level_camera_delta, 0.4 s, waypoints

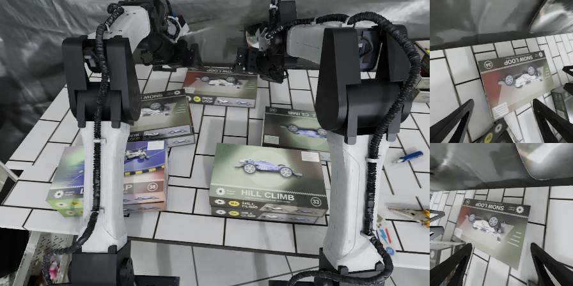R 96 461 650, -36 74 57, 93 35 13, 94. L -88 460 678, 48 78 39, 86 -34 -38, 94. Camera 558, -1 77 64, 100 1 0

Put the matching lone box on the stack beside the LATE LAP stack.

R509512497496503497500 L499511498497498502500
